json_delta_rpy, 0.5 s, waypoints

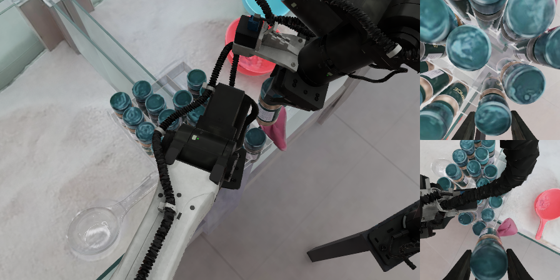R 303 -115 256, 32 32 -89, 69 -73 -1, 39. L 270 5 117, 19 -17 -97, -63 -77 1, 39. Camera 101 103 771, 31 -16 -94, -47 -88 0

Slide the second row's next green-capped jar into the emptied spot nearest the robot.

{"right": {"position": {"x": -0.2, "y": -0.1, "z": -0.1}, "grip": 0.30}, "left": {"position": {"x": -4.2, "y": 4.8, "z": -2.5}, "rotation": {"roll": -0.8, "pitch": -1.6, "yaw": 1.8}, "grip": 0.31}}
